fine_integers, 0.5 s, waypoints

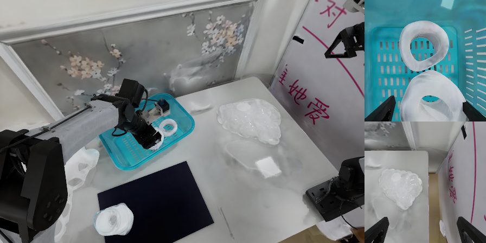R 274 -445 326, 51 2 -86, -1 -100 -2, 94. L 380 82 45, 12 -38 -92, -96 -29 -1, 79. Camera -12 114 655, 54 -20 -82, -35 -94 0
27391,-44485,32619,-30092,202,-8310,9351,38002,8211,4521,22986,-17111,4801,7852

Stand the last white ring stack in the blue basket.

27448,-44585,32907,-30162,267,-8418,9460,36528,10590,10523,22924,-17055,4562,7884
